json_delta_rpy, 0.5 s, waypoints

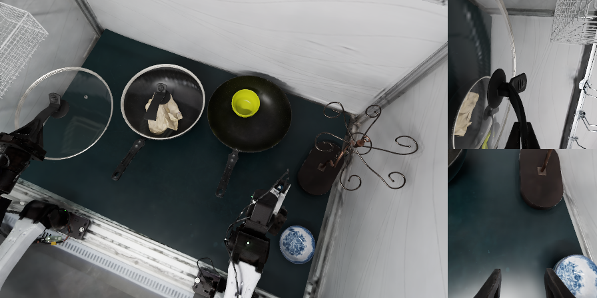R 295 -349 161, 57 -30 -77, -25 -95 18, 44. L 247 345 292, 97 18 -16, 15 7 99, 5. Camera 174 -233 939, 28 11 -95, 36 -93 0

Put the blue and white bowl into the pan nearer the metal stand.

{"right": {"position": {"x": -51.4, "y": -39.6, "z": -30.6}, "rotation": {"roll": -1.7, "pitch": 1.8, "yaw": -12.6}}, "left": {"position": {"x": 1.3, "y": 0.5, "z": 12.4}, "rotation": {"roll": 0.5, "pitch": -2.6, "yaw": 0.0}, "grip": 0.00}}
